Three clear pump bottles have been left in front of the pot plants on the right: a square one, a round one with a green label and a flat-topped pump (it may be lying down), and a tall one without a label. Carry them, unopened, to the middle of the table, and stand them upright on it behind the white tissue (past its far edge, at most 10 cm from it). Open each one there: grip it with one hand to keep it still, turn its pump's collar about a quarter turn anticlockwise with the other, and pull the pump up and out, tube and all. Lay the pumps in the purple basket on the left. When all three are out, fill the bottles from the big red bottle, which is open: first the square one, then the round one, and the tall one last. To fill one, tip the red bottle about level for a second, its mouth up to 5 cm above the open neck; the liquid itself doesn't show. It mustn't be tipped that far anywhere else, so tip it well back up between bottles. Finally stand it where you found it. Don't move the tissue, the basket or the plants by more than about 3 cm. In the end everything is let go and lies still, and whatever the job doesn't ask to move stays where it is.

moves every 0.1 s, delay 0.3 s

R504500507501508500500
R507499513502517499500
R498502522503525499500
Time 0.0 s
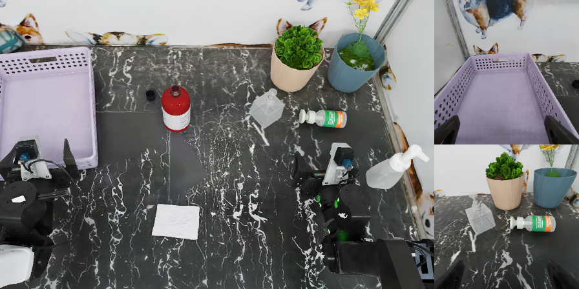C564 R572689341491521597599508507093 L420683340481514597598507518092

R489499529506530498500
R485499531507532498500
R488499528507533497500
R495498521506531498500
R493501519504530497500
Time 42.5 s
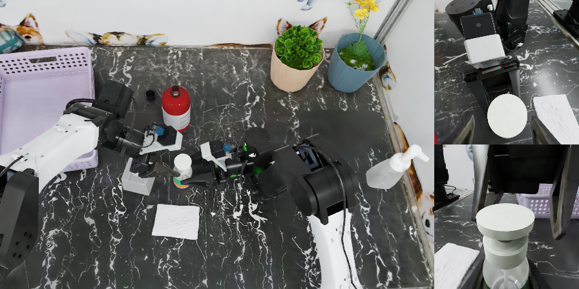C564 R493701331402503481480500598045 L495691332585551489486503401060

L502516496497499503500
L500514498497498503500
L499513498498498503500
L499513498498498503500
L498512498498499504500
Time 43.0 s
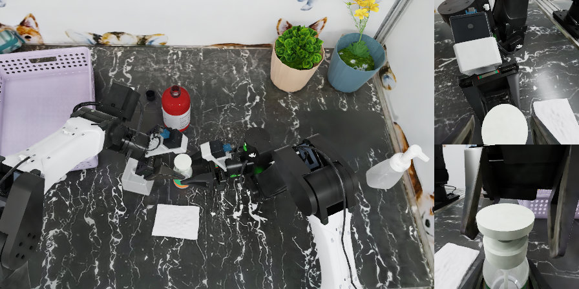C564 R493701331402503480480500598045 L497692332585551488485502401060

L499510498498499503500
L499507499
L499504499
L499502500
hold
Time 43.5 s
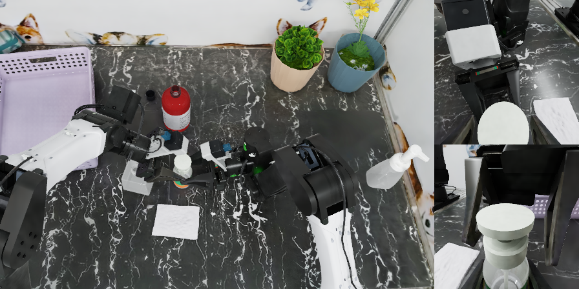C564 R493701331402503480480500598045 L497695331585552488486500401060

hold
L500500499500500500460
L500500500500500500460
L500500500500500500460
L500499500500500500466
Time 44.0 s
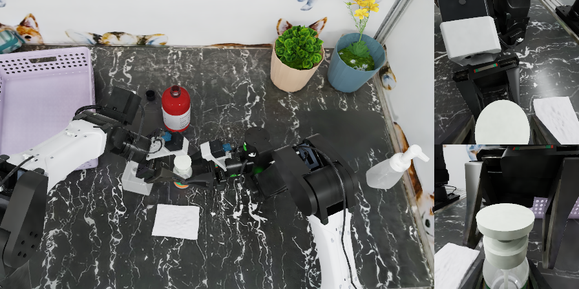C564 R493701331402503480480500598045 L497695331584553488487500401043

L500499500500500500466
L500500500500500500466
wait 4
L499501501497494501490
L498503502494488503490
L498504504495480503490
L497504506495474504490
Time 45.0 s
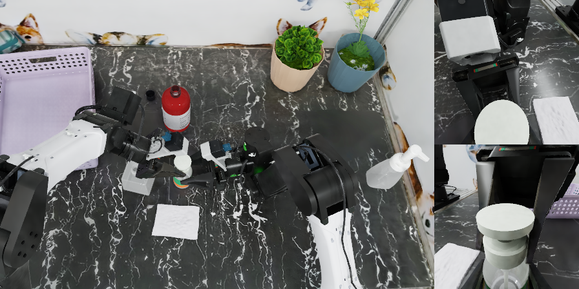C564 R493701331402503480480500598045 L497695331584553488487499401035

L497504508497469504490
L496504510497467504490
L495503511497466503490
L494503512498466502490
L493503512499465502490
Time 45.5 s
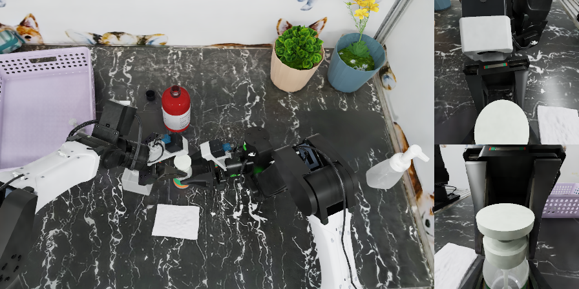C564 R493701331402503480480500598045 L497695332584553510512499401035

L492503512499465501490
L491502512500464501490
L490501512500464501490
L489501511501464501490
L489500510501464500490
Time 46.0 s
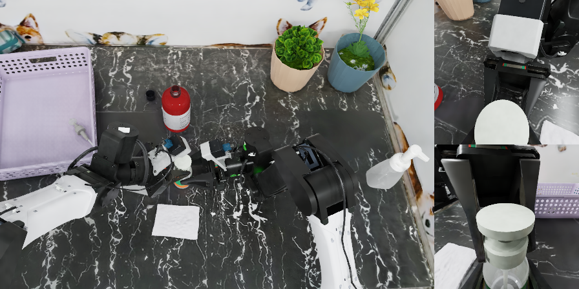C564 R493701331402503480480501598045 L497695332575553539546499411035

L488499510502464500490
L487499509502465499490
L487498508502465499490
L487498507502465498490
L487497506502465498490
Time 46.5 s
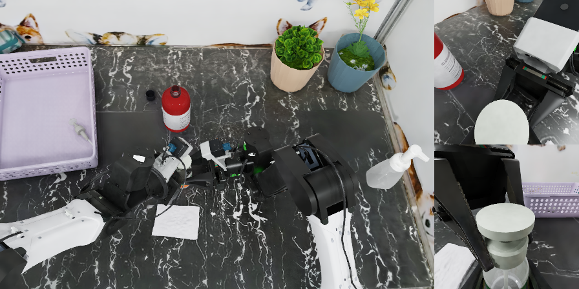C564 R493701331402503480480501598045 L496695333557553562573501432035

L487496506502466498490
L490495506501468498490
L492495505502470498490
L495495504501476498490
L499496503501483498490
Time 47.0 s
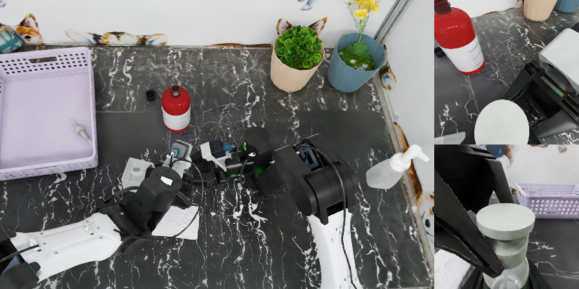C564 R493701330402503480480499598045 L496695333530551581594500465035

L502493503501491498490
L505490503502496497490
L505486503502498497490
L505482503502499497490
L505477503502499497490
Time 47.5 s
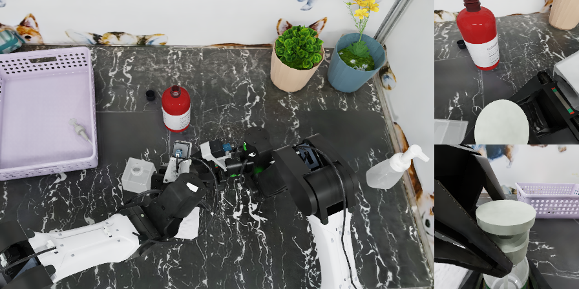C564 R493701330402503480480500598045 L496694333514550585599500483035

L504472502502499498490
L502460501501499499490
L500449499500499500490
L500437499
L500433499
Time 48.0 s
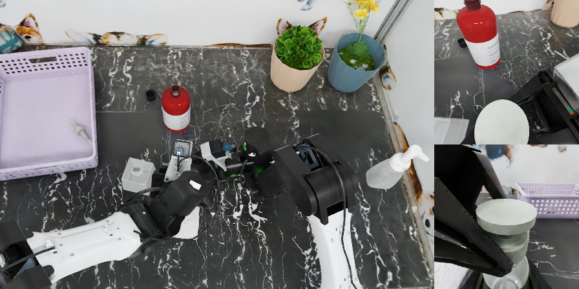C564 R493701330402503480480500598045 L496694333513553584599501484035

L498440499
L496448498
L495464498
L495474499
L497480500503499499490
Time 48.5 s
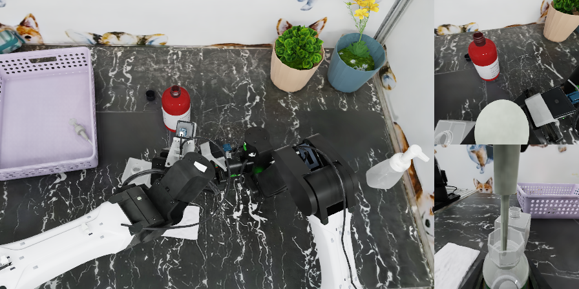C564 R493701330402503480480500598045 L497675334513553583599501484035

L498480501504499498490
L500477502505499496490
L500477503505499496490
L500478503505499496490
L500482503504499497490
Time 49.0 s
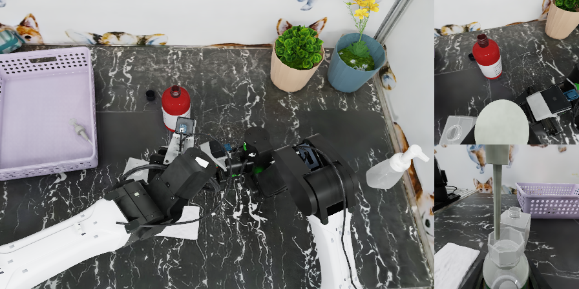C564 R493701330402503480480500598045 L496673332512556582599504483035

L499490502503499499490
L499497502
hold
hold
hold
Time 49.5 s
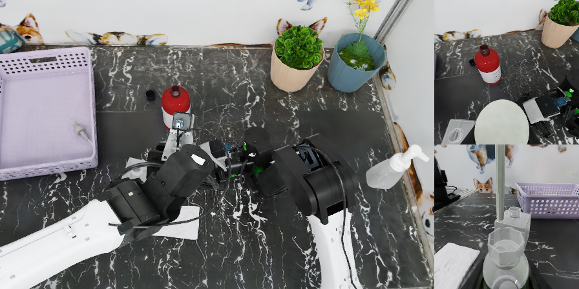C564 R493701330402503480480500598045 L496667333513553584599501484035

hold
hold
hold
L500502500
L500502500
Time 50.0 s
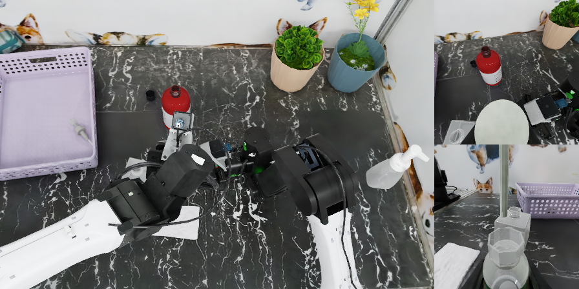C564 R493701330402503480480500598045 L496667333513552585599501484035

L500503500
R500497500500500500540 L500501499498501501490
R500495500500500500540 L499499498497502502490
R502492500500499500540 L496499498495505503490
R502483504505499502511 L494498499492508504490
R512476509508500503506 L488499501489511505490
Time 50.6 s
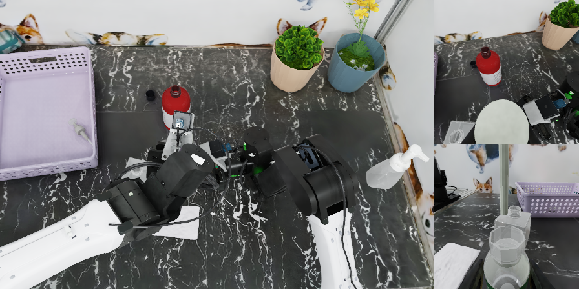C564 R494702330402504480480503598065 L496667333513552585599501484035

R522470512511501504500 L480497504487513505490
R530464518513509504500 L476497504487514506490
R534462523515516503500 L475499503486515506490
R530464520515522502500 L477501502486516506490
R525465522516525501500 L476503501486516507490
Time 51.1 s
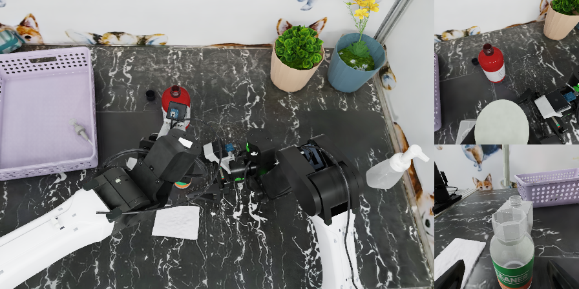C564 R499703331401506484485512598092 L489666336516561578597506476035

R522465522517527500500 L476503501486516507490
R520464523517528500500 L476503500486516507490
R521464524516529500500 L476505501486516507490
R523464525516530500500 L476510501485516508490
R525464525515531499500 L476516501484516509490
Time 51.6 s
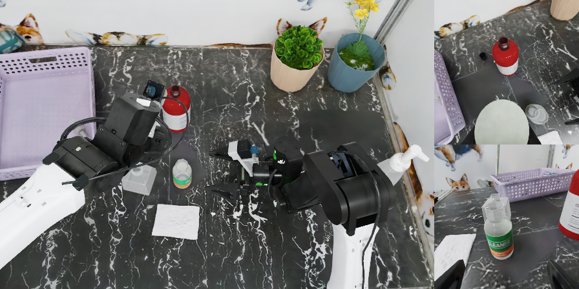C564 R510701332402512512514511598092 L477665341519572567593510464035

R526463525515532499500 L475518501483515509490
R527463524515532499500 L474517500483515508490
R529463524514532499500 L474515500484515508490
R530464522513531499500 L473516499484515508490
R529463521513531499500 L473517499484515508490
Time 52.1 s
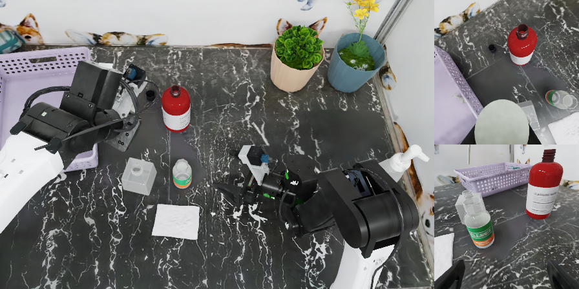C564 R519700334412520543545507589092 L466666345518580557587514453035

R531465519511531499500 L472518499484514508490
R533468517509531499500 L471519499484514508490
R536468515508531499500 L470520498484513507490
R537469514508532499500 L470521497483513507490
R538470512507532500500 L469522497483513507490
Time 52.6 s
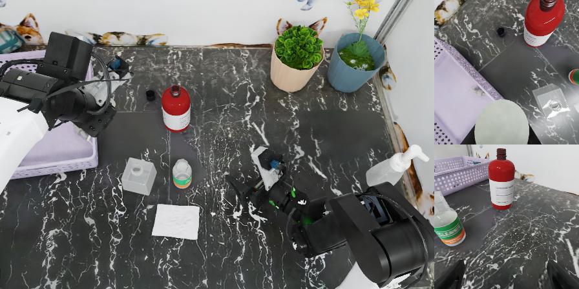C564 R529698336434526571573500568092 L452669350513589544578518440034

R540472511507532500500 L469523497483512507490
R542472510507533501500 L468525495483511507490
R543472509507533502500 L466526494483510508490
R543472507507533503500 L464527493483509508490
R544472506507533503500 L464527492483507508490
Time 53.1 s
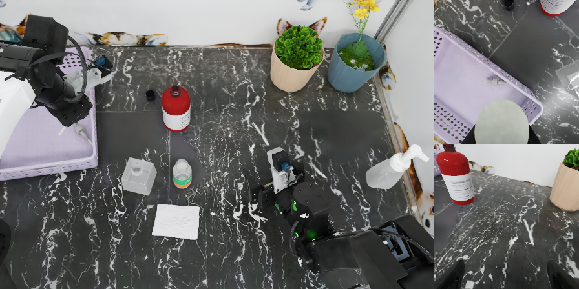C564 R544696337469532589593493535092 L437675355506595529567518428034

R545472504508533504500 L464529489482505507490
R546473503508533504500 L464529487482503507490
R548472502510532505500 L465530484482501506490
R548471502511531506500 L466530482481499506490
R550470502513531507500 L468531480482497505490
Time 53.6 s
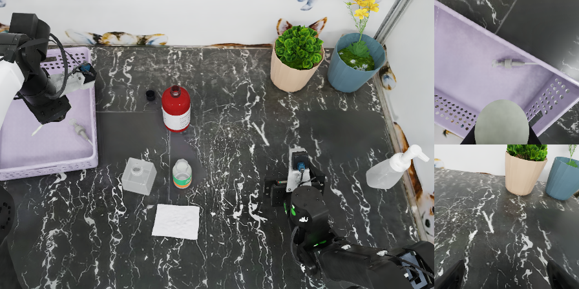C564 R560696336505535594599490499092 L422683357496599516560515422034

R551470501514531507500 L470532479482496505490
R536469504515522506500 L481524480485497503490
R535470504516521506500 L486524481486497501490
R537470504516521505500 L489525481487497500490
R533471504516519505500 L491523482489497499490
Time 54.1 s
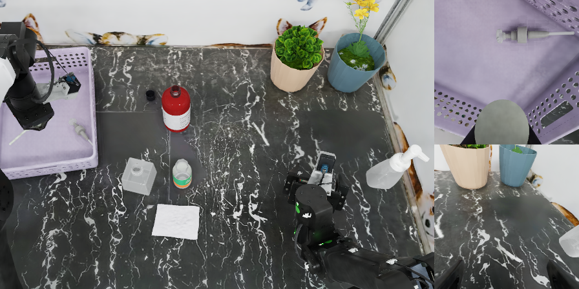C564 R578696333536535586593489466092 L409692355486599503562511422034

R536473503516520504500 L493526483489497499490
R536475503516519504500 L495528484490497498490
R535476503516518504500 L497527487491497498490
R532474505517516503500 L499527486491497497490
R525474506517514502500 L499525486491498497490
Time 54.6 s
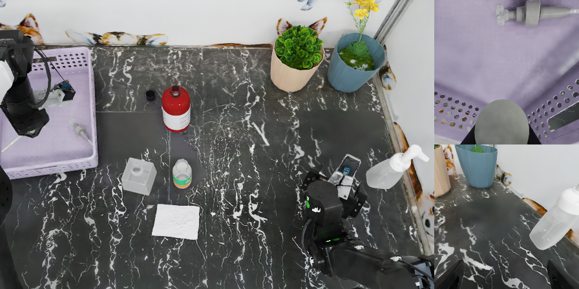C564 R590696331552533578585490448092 L406696353483599498563509423034

R522475508516512501500 L500524485491498497490
R519473509516510501500 L501522485491498497490
R516472510517509501500 L501521484492498497490
R510470512517506501500 L501518485492498497490
R509471512517505501500 L501518484492498497490
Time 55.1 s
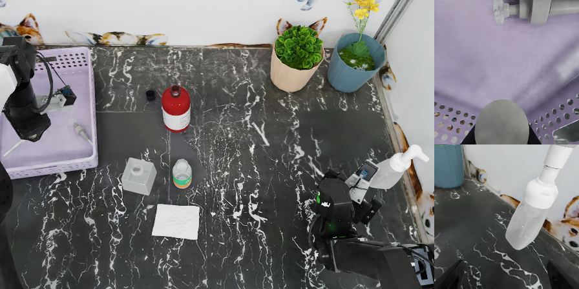C564 R602698328566533568574490433092 L405702353483599496563508423034

R510472512516505501500 L501515486492498497490
R511473512516506501500 L501517485492498497490
R511475511515506500500 L501518484491498497490
R510474512515506500500 L501519483491498497490
R508472513516505500500 L501518483491498497490
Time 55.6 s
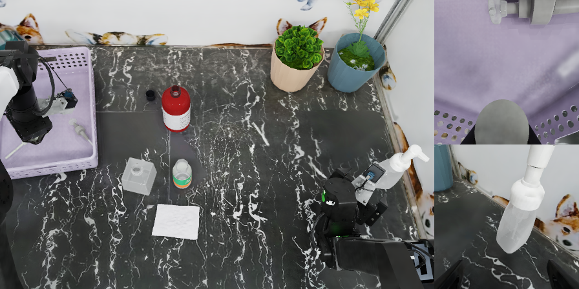C564 R605698327569533565570491429092 L405704353483598496563508423034

R506470514516504500500 L501516483491498497490
R504470515516503500500 L501514484492498497490
R504470515516503500500 L501514484492498497490
R504470515516503500500 L501514484492498497490
R504470515516503500500 L501512484492498497490
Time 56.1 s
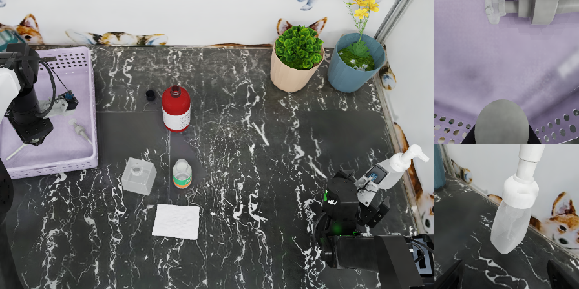C564 R607699326571533563569490428092 L405705353483598496563507423034

R503473513515503500500 L502511486492498497490
R502478510512502500500 L502508488493499497490
R501485506508501501500 L503504491496499498490
R500492503505500500500 L503499496
R500495501 L503497499
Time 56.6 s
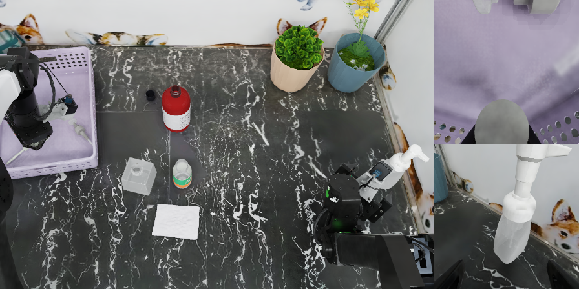C564 R607695329572528564567496426092 L404708350484598491564503423034

L502496501
R500502499 L501496502
R500503499 L501496502
R500504499 L500496502
R499504499 L500496502
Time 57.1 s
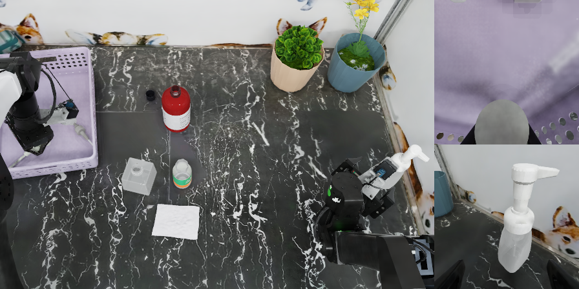C564 R608691330573523565566502425092 L405710348485598487564499423034

R499504499 L500497502
R499504499 L500497502
R499504499 L500497502
R499503499 L500497502
R499503499 L500497502
R507501499502507498500 L499497502501500500517
R515498500507514496500 L499497502501500500517
R520503502509521494500 L500497502501500500516
R522501507512525492500 L500497502
R521500509513528490500 L500497502
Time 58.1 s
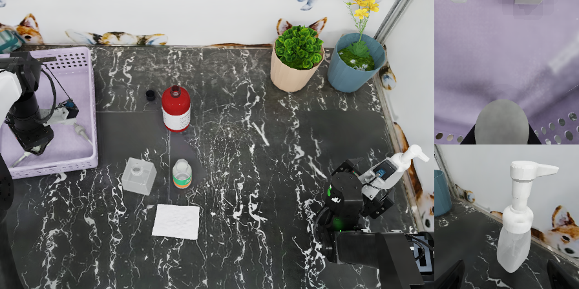C564 R609694329575524561563499423092 L405710348486598487565499424050

R519499506512529489500 L500498502
R513494501510522492500 L500498501
R511494501508519494500
R509496502506516495500
R507503506503514496500
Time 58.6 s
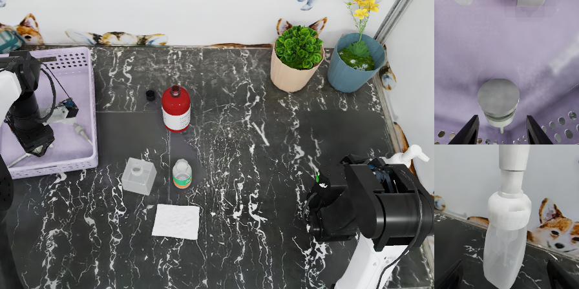C564 R615700333590513541541498409092 L405709349486598488565500424050

R505504504501510497500
R506502500501508497500
R508501500500506498500
R509501500500505498500
R510500502501505499500
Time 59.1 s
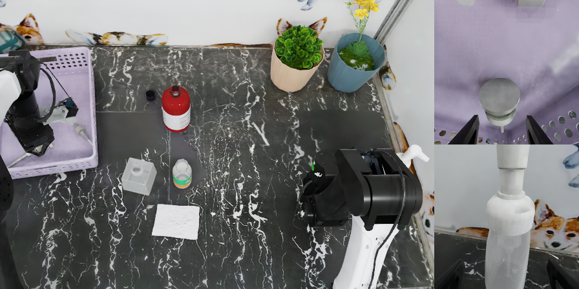C564 R618700335596505526526501404092 L405709349486598488565500424050

R509501502501504499500
R507501502500503499500
R504501502
R501500502
R501500503
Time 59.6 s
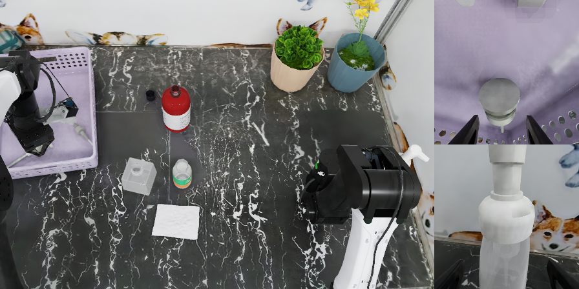C564 R621701335598504522522501402092 L405709349486598488565500424050

R501500502
R501500502
hold
hold
R500501500500501500460
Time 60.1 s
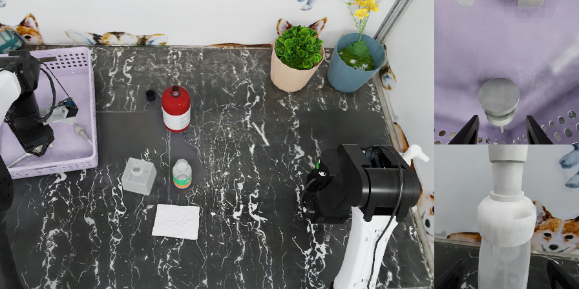C564 R622701336598504521521501402092 L405709349486598488565500424050

R500501500500501500460
R500501500500500500460
R500501500500500500460
R500501500500499500460
R500501500500499500460
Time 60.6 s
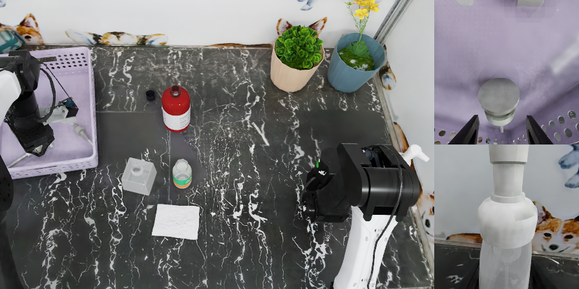C564 R622701336598503520520501402053 L405709349486598488565500424050

R500501500499499500460
hold
hold
hold
hold
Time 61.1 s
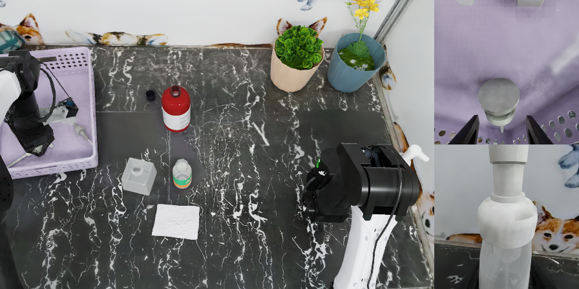C564 R622701336598503520520502402053 L405709349486598488565500424050

R499492501 L500495498499500500517
R498483502498497501490 L500490495498500500517
R491472507498491500490 L501480496498501500510
R484462511500486500490 L502473498
R474458517504480500490 L505469502502502498500
R466460521505475500490 L507470503504503497500
R461465521505471500490 L513473503506505495500
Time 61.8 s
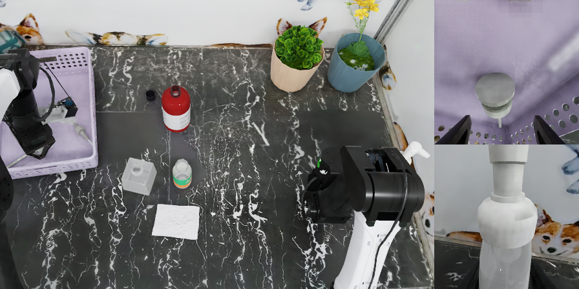C564 R621699336597505524524496403053 L405706348486598487565499424068

R461469520505471501490 L518475505508507494500
R461470519506470501490 L525478507510510492500
R460469519507470501490 L531482507511511491500
R459471518507470501490 L534488506511512490500
R458472517506469501490 L534492507511512489500
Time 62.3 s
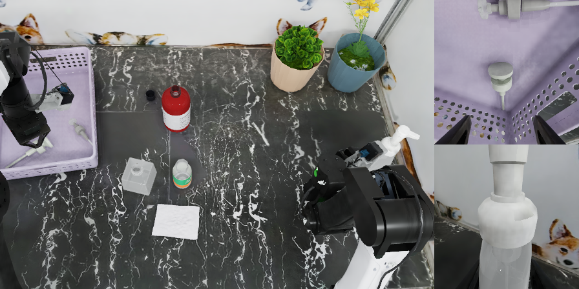C564 R608689341583507555555495417053 L409692350490599497561504421068

R457472515507469502490 L534494508510512489500
R457471514507469502490 L535494509510513489500
R456472513508469502490 L537495507510513488500
R456473512508468502490 L538495505509513487500
R456473510508468502490 L539495504509513487500
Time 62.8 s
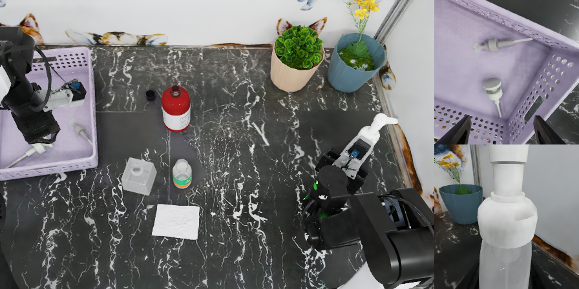C564 R595686344558510581581496442053 L420686350502600509551507414068

R455471508509467502490 L540496504508513487500
R456469506510468502490 L542497503508514486500
R457469505510468502490 L542498502507514486500
R458469503510468502490 L542498501506514486500
R458468502511468503490 L543498501506514486500
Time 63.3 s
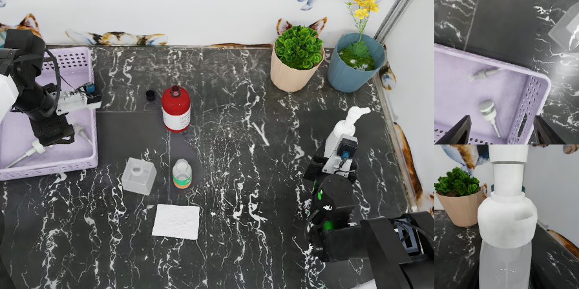C564 R580685346524512596597498476053 L434683348518597515539507408068

R457468500511467503490 L544498500505514485500
R457469498512467502490 L544498498504514485500
R458468496512467502490 L544498497504514485500
R458468495513467502490 L544498496503514485500
R458469494513468501490 L545498495503514485500
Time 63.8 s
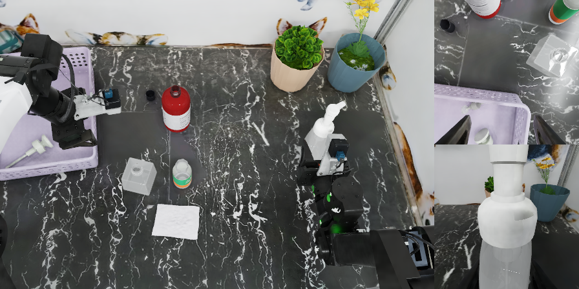C564 R570684346493514599600501507052 L447682347533593515526506404068

R459469495513468501490 L545498495503514484500
R459468495514468501490 L545500494502514484500
R461465496516468501490 L545501494501514484500
R462466496516468501490 L545502494500514485500
R463468494516468501490 L545504493499515485500
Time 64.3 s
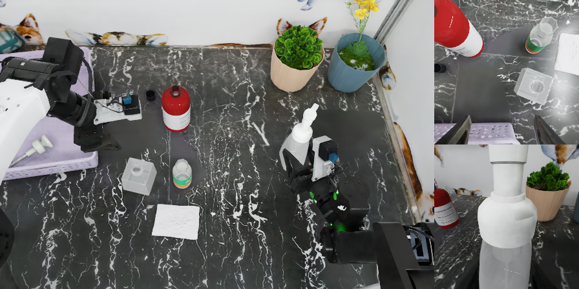C564 R557687342456516588590508544052 L463681344551586510510505401068

R463471493516468501490 L545507494497515485500
R463475491516468501490 L545509495497515485500
R464479489515468501490 L545508495496514485500
R465481488515469501490 L545506493496514485500
R465484486515469501490 L546505493496514485500
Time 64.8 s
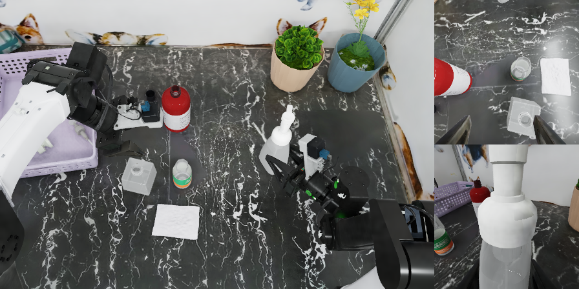C564 R545687340428512568569511572052 L478679340564577499494504400068

R463487485514468501490 L545505493495514485500
R463492483513467501490 L544506492494514485500
R464495482512468502490 L544507490493514486500
R465500481512469502490 L541509490492513487500
R466503480511470502490 L538509490492512489500
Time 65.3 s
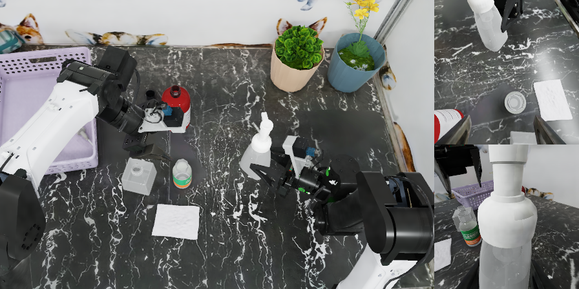C564 R534690336409508540541510591052 L494679337573567486478503402068

R475498485511477501490 L527509493493509491500
R480498489511481501490 L519509495495506494500
R484501492509485501490 L513510497495504495500
R484506494506486501490 L512510498496504496500
R485506494504488501490 L512512499496504496500
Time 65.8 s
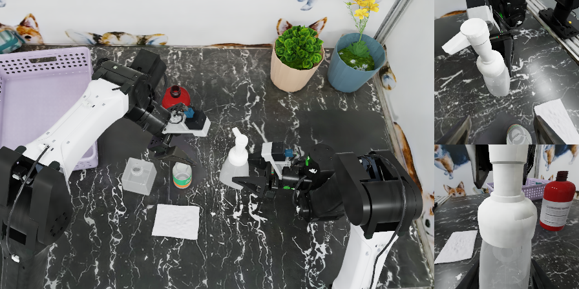C564 R524695331401505513514507599052 L505679334577559474467502406068

R489503495504491501490 L511513498496504497500
R492501497505493502490 L511513498496503497500
R494500497504495502490 L511512499496503497500
R494499498505495502490 L511512499496503497500
R494502499502496501490 L511513499496503497500
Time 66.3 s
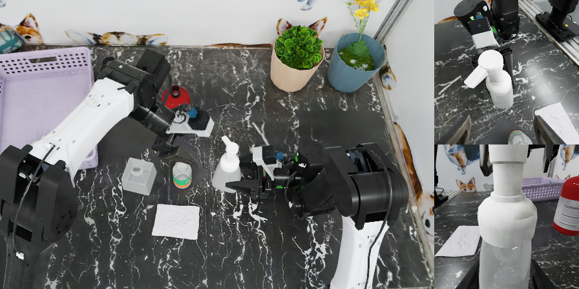C564 R521700330400505503503506600052 L508679334577557472464502407068

R494504499500497500490 L510513498495503497500
R494504499 L509513498495503497500
R495504499 L508512499496502497500
R495504499 L507512499496502497500
R495504499 L507512499496502498500
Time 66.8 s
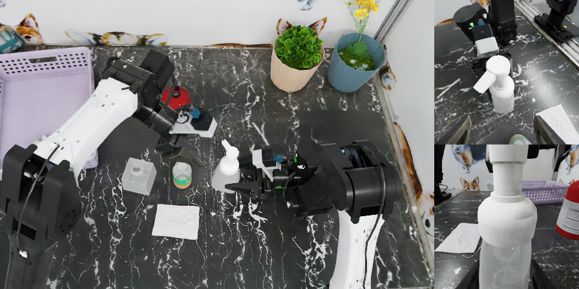C564 R520701330400503499499500600052 L509679334577556470463502407068

R495504500 L507512499496502498500
R495504500 L505511499497501498500
R496504499 L503507499
R497504499 L501502500
R499504499
